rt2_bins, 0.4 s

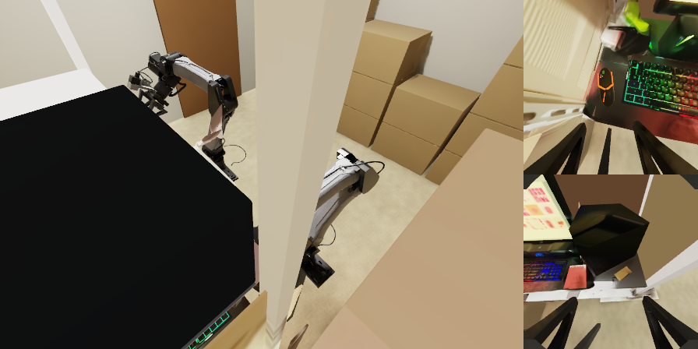R 194 -447 663, 84 1 -54, 1 -100 -2, 92. L 259 301 480, 59 19 -78, 27 -96 -3, 65. Camera 362 493 1162, -44 -55 -71, -78 63 0

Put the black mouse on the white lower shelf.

0 128 128 128 128 128 128 0 137 133 106 125 135 134 79
